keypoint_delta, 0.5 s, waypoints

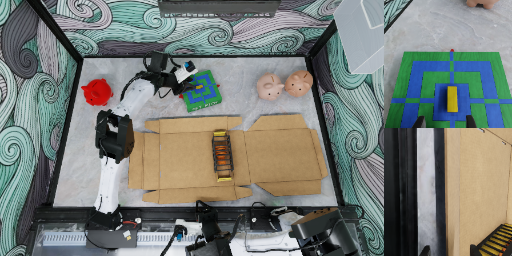R 23 840 6, -33 68 66, -2 -70 71, 33. L -6 805 503, 76 59 27, 34 -1 -94, 34. Camera 893, 0 94 35, 100 0 0

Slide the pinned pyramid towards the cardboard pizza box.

R505502504507503501505495506 L503499500503498494502498503
